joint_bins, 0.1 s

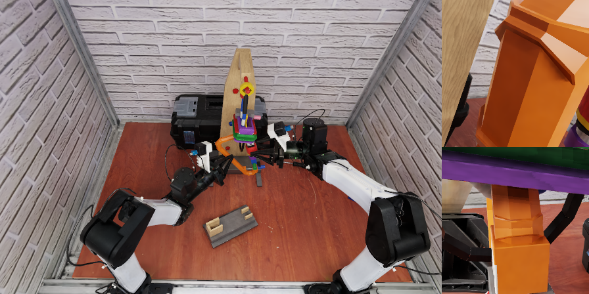R joints 15 95 68 5 -66 -22, 377 -51 268, 14 98 -15, 99 -14 2, 36. L joints -30 96 36 67 15 -25, 374 35 225, 69 -71 12, -69 -60 41, 16. Camera -116 65 887, 63 -1 -78, 1 -100 1

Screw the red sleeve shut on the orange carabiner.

128 126 126 132 131 132 90 128 128 128 128 129 128 4
